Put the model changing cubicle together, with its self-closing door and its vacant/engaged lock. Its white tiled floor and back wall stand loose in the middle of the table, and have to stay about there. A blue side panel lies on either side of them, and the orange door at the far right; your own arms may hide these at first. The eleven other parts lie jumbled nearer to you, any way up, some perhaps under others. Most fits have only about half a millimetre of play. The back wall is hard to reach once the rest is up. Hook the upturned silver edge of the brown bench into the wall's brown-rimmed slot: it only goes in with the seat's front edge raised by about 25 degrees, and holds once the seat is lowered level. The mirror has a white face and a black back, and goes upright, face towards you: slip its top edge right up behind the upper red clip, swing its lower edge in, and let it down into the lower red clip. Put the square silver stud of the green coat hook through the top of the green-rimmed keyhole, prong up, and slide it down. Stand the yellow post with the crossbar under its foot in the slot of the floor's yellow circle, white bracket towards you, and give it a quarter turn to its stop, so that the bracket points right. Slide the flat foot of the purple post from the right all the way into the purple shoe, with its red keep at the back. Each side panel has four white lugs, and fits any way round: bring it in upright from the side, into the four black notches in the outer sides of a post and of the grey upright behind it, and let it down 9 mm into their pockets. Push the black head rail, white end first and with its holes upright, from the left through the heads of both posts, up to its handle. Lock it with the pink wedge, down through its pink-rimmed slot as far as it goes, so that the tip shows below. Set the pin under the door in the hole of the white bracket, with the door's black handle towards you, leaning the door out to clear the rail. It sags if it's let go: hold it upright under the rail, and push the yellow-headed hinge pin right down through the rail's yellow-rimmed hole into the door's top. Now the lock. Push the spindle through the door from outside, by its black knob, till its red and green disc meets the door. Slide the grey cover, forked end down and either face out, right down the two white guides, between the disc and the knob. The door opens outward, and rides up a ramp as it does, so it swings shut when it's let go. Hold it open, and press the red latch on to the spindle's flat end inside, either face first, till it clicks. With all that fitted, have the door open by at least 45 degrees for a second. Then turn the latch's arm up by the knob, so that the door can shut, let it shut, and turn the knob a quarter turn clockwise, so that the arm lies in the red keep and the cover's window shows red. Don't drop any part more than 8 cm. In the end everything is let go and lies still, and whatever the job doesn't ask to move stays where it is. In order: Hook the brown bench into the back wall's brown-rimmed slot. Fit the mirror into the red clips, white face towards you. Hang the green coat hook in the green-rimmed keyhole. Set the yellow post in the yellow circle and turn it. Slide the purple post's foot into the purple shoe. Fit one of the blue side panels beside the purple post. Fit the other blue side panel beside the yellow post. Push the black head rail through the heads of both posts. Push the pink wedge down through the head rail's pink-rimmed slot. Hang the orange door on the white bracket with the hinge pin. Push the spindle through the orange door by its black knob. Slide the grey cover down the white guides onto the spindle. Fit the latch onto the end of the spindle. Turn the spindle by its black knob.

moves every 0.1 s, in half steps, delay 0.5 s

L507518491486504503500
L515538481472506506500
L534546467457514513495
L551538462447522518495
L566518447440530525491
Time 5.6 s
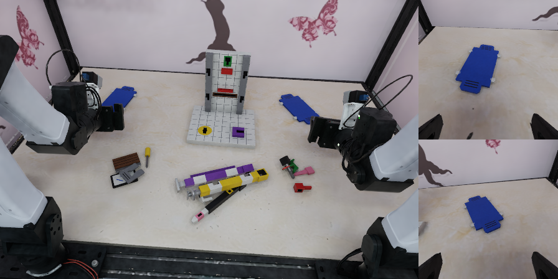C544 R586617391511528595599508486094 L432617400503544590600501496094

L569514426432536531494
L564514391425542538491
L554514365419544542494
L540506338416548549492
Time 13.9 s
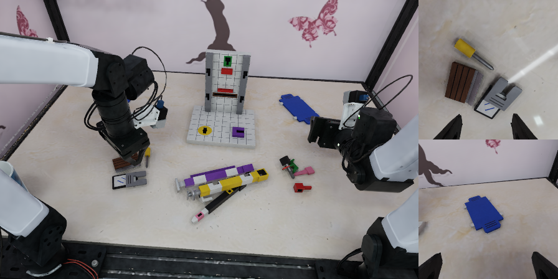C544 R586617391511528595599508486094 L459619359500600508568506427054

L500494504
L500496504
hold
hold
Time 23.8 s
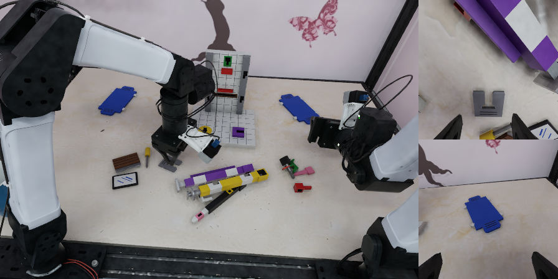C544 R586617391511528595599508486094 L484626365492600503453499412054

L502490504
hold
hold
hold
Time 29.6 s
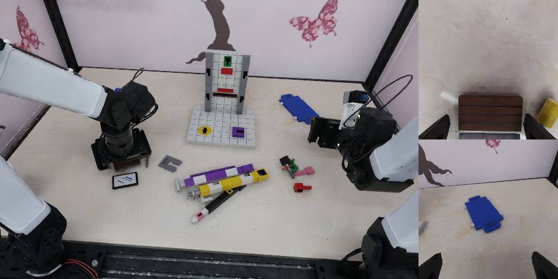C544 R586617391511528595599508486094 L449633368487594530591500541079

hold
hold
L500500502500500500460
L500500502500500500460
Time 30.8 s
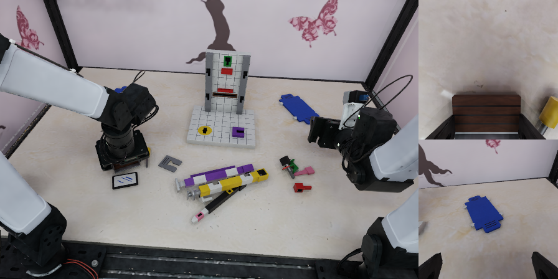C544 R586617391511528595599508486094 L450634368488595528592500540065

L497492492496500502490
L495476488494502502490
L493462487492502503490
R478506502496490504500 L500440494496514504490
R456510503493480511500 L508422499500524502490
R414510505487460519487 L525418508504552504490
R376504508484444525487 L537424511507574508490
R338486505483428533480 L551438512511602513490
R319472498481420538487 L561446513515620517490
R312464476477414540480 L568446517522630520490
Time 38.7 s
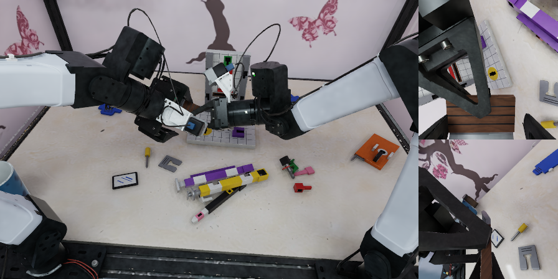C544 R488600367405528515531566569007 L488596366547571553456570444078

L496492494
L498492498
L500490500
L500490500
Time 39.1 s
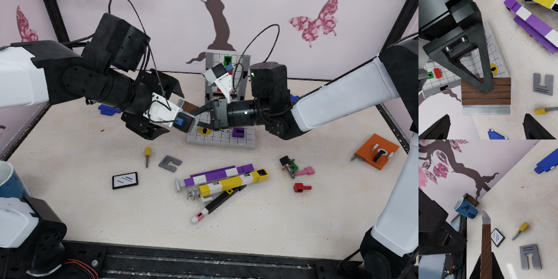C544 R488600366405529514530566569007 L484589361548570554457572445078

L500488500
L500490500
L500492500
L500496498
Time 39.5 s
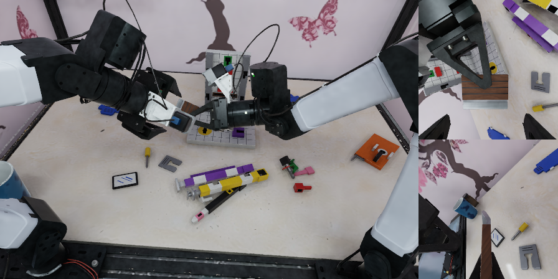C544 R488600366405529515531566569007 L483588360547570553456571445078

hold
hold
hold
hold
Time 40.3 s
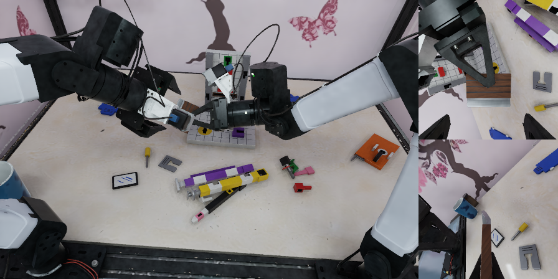C544 R488600366405528515531566569007 L483587360549569553457572446078

R531538584426570506494 L509504543446470426494
R544548599415584513494 L494512553435466415491
R554556606409592517494 L486516551429466409494
R564562605410596525494 L471506544428470405491
R570562603412598531494 L463496541430474403494
R578558596421598538494 L446494532435478407495
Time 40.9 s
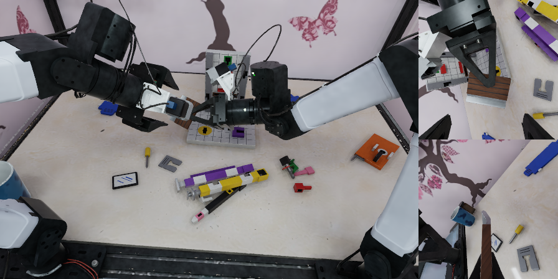C544 R489600371408530524538573556007 L482585363555566551472572436075

R581552592427598544494 L438496523439480410500
R579546584441588543494 L447504512453486431500
R572540577451580540494 L458512503464490451500
R551534568468556529494 L484512495480498469500
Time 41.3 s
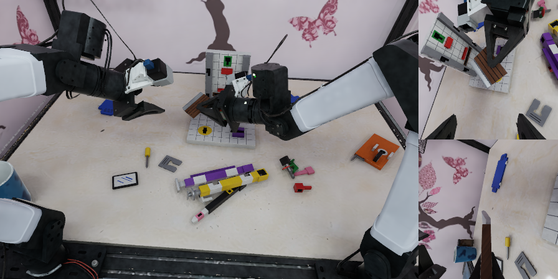C544 R495605385420538547545589505007 L475587374569556546517550415064

R535528561481536517494 L499512490486502481500
R522528548489520509494 L505514490491504489500
R515526537494512502494 L505514492491504493500
R510520521496506502494 L505516492494504494500
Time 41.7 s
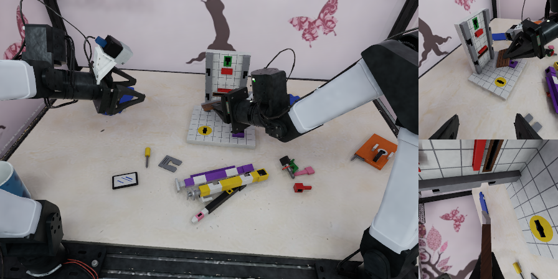C544 R505611397438544565522589460007 L461587381579539548546514412061

R505514514 L504518494494502494500
R505510510 L504518494494502496500
R503510510 L502512496
R503510510
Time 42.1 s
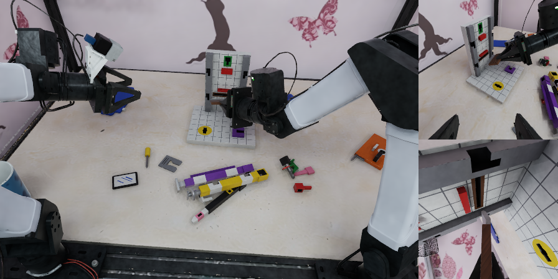C544 R509614406447546571506586449007 L460586382581534547548507412061

R503510510
R502508506
R502504504
hold
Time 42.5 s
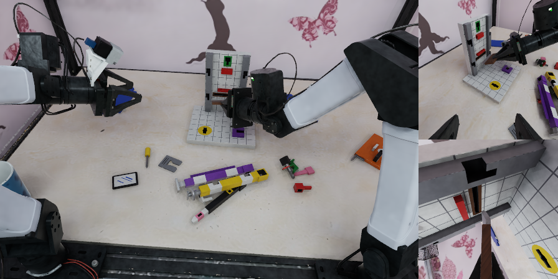C544 R510615407447546571505586449007 L460588381583534545547503412061

hold
hold
hold
hold
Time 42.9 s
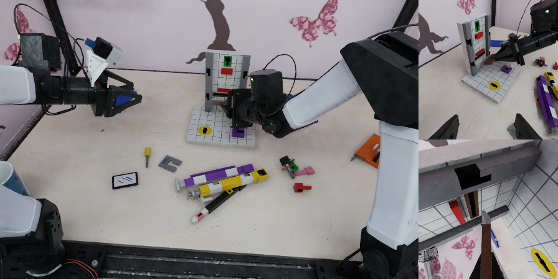C544 R510616408448547571504585448007 L460588381583534545547503412061

R498500502500498502494
R494498506500494504494
R495498516500494504494
R496498524500494504494
R498496520500496504494
R497498514
R496502504
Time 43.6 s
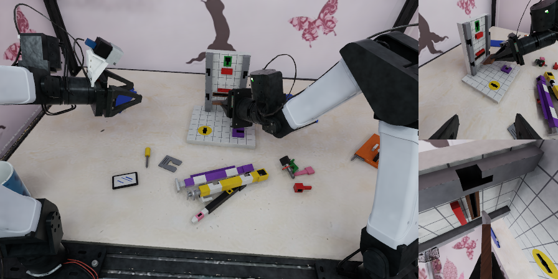C544 R510616409448546572504585448007 L460588381583534545547503412061

R496502500
R496504496
R496504494
R496502494
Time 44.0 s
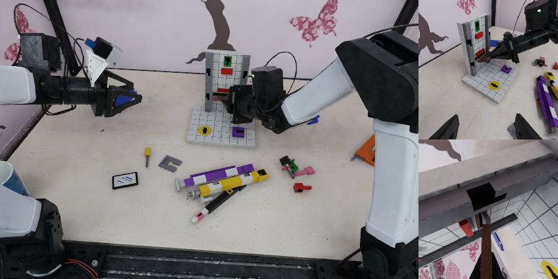C544 R511616413447544572502586449007 L460588381583534545547503412061

R496502494
R496502496
R498502496
R498502496
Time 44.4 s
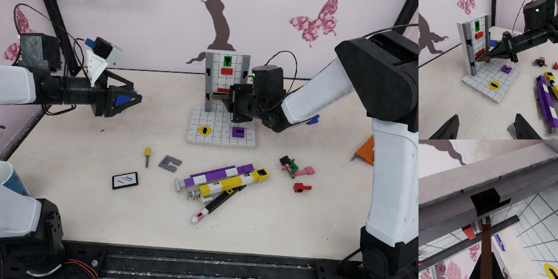C544 R511615414446544572502586449007 L460588381583534545547503412061

R500504498
hold
hold
hold
hold
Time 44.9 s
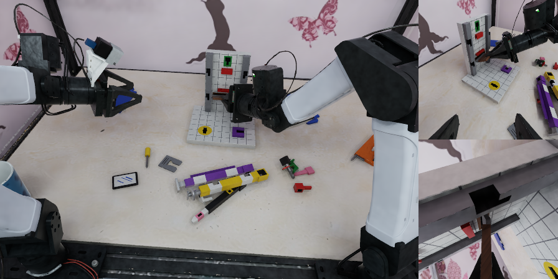C544 R511615414445544571502586449007 L460588381583534545547503412061

R498502500
R496500502
R496500502
R496498502
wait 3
R500500504
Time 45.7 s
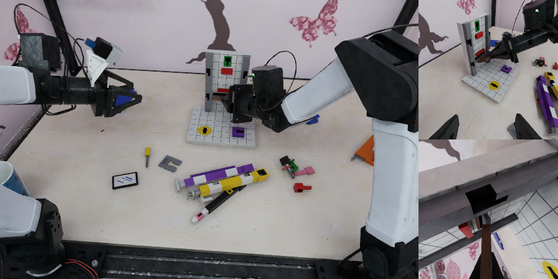C544 R510616414445545571502585448007 L460588381583534545547503412061

R500500506
R501502508
R503500510
R507502508
R510500503
R510502503
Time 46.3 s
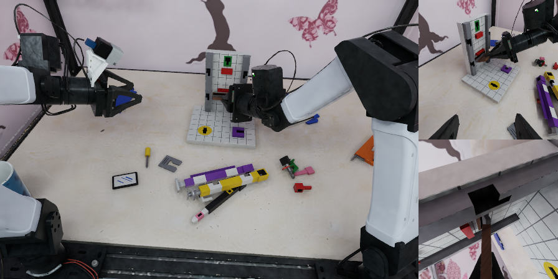C544 R510616414445544571502585448007 L460588381583534545547503412061

R510502505
R509502509
R505502514
R505500512
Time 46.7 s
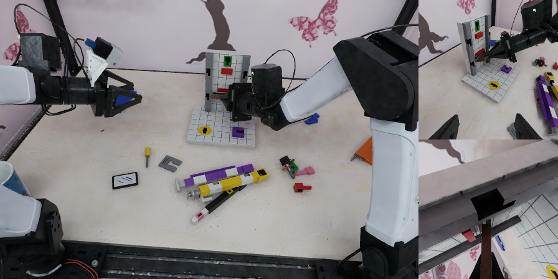C544 R510616415445544571502585448007 L460588381583534545547503412061

R505502512
R505500510
R505500510
R507500510
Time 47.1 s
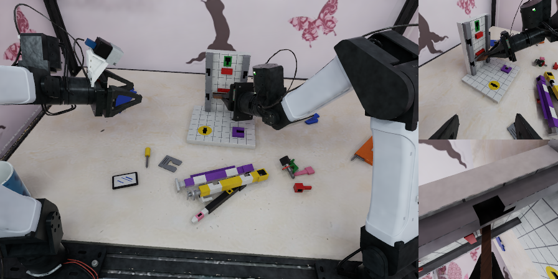C544 R511616415445545571502585448007 L460588381583534545547503412061

R505500510
R505500510
R505500508
R503500508
R503500508
R505500508
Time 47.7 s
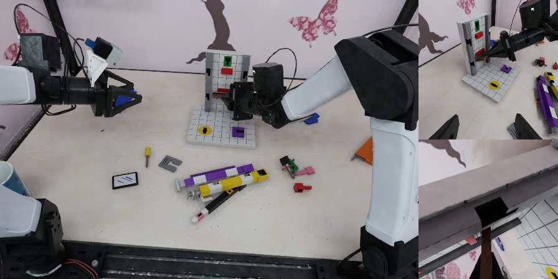C544 R511616416445545570503585448007 L460588381583534545547503412061

R503500508
R503500508
R505500508
R505500508
R503500508
R503500508
R507496513502516500509
R512492521506530500500
R508484521514534501500
R506474524522538500500
R508470521536530501500
R510464519548522502500
R511464513554516504500
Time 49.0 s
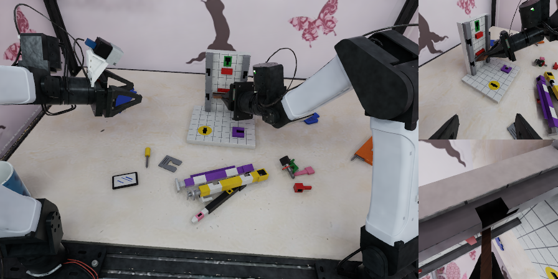C544 R511616416445545570503585448007 L460588381583534545547503412061

R513464507556512502500
R512464503556512502500
R514464499556510502500
R514466499556510500500
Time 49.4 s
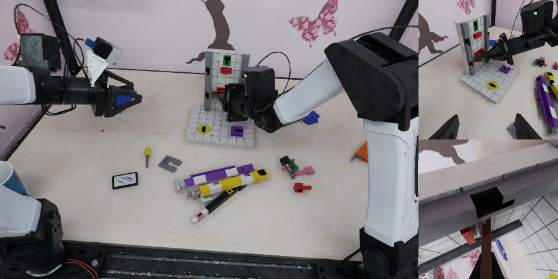C544 R509616417453542578500588453007 L460588381583534545547503412061

R514468497554510500500
R514482497544510501500
R514496497532508500500
R512492499522508500500
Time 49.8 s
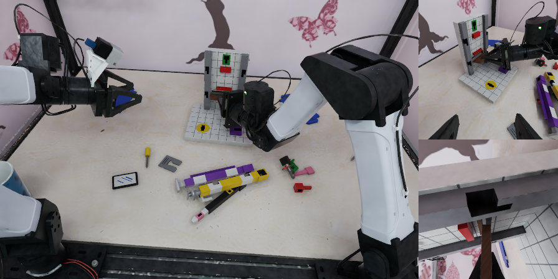C544 R509617418454525585501596472007 L460588381583534545547503412061

R512494499514508499509
R512496499510508499500
R512498499510508499500
R512500499508508497500
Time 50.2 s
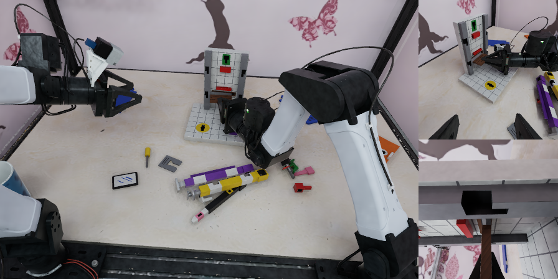C544 R509618418454508589502600492007 L460588381583534545547503412061

R512500499508508497500
R512500499508508497509
R512500499508508497500
R510500499506508498500
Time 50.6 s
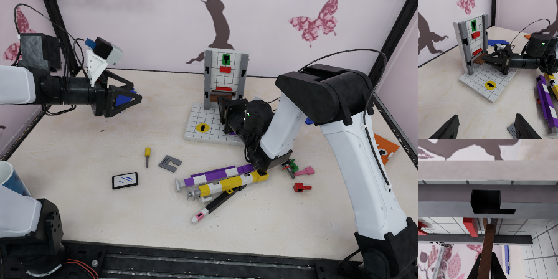C544 R509617418454504589501600496009 L460588381583534545547503412061

R510502501506508498500
R512502501506508498500
R510502501504508498500
R510502499504508498500
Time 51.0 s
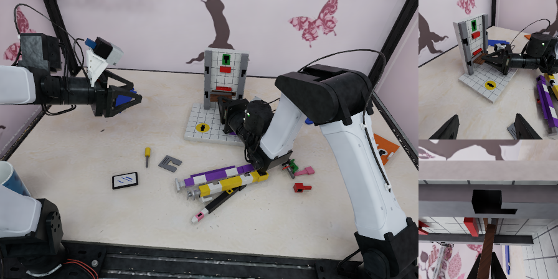C544 R509617418454503589501600497010 L460588381583534545547503412061

R510514499494506496500
R510526499482506495500
R508528499468504496500
R508532497456504495500
R505530492448502496507
R507522487446500496500
R507518483446500498500
R507520481446498498500
R507516485448498500507
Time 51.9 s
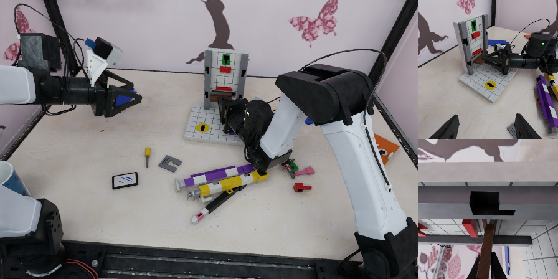C544 R509618419455507589501600493009 L460588381583534545547503412061

R505512486450498500500
R509506485458500499500
R511500483468502500500
R515502481476510500500
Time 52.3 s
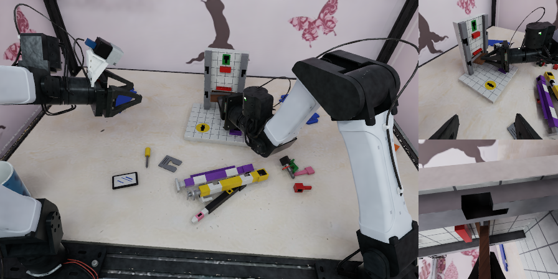C544 R509618419455524586501596473008 L460588381583534545547503412061

R520502476482520499500
R520504476484530499500
R520506476484538497500
R510502477486532497500
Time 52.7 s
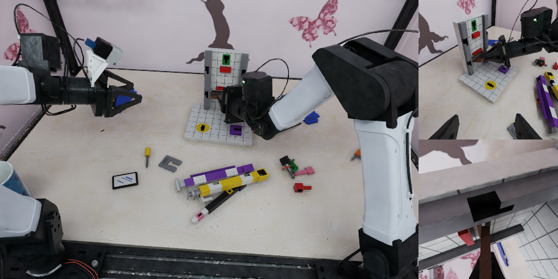C544 R509617419454538580500590457007 L460588381583534545547503412061

R502492480490524497500
R501474488498514500500
R502466494502510502500
R502466494504506502500
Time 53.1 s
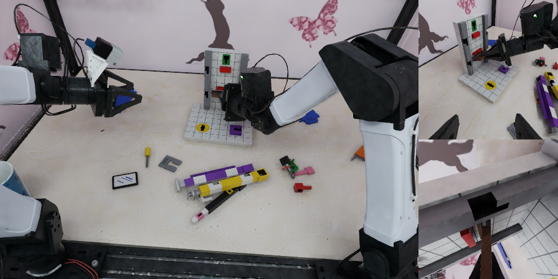C544 R510617419459543581496587452007 L460588381583534545547503412061

R501466492504504502500
R499464492506504502500
R497462492506504502500
R497466492506502504500
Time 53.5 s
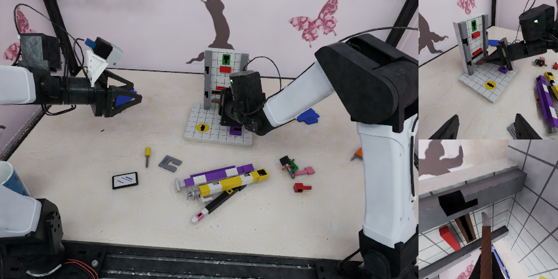C544 R510621417468549581493584446007 L460588381583534545547503412061

R498474494
R502492496
R504508496
R502512496
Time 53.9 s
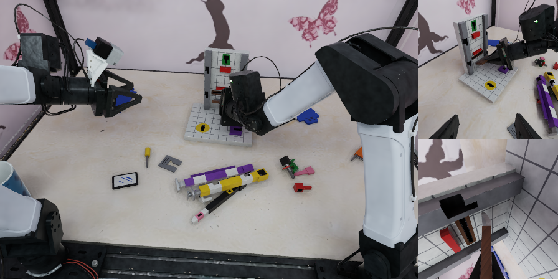C544 R511620417470550582492584446007 L460588381583534545547503412061

R502512496
R502512496
R502508498
R500504500
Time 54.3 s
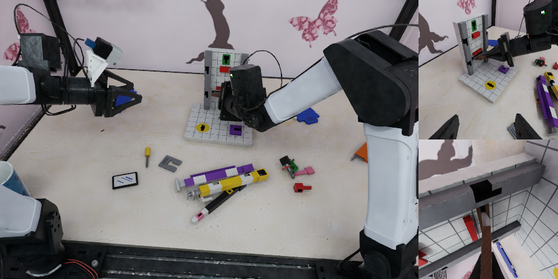C544 R510615417470546583490585449007 L460588381583534545547503412061

hold
hold
R496500504502500500490
R495500508502498498493
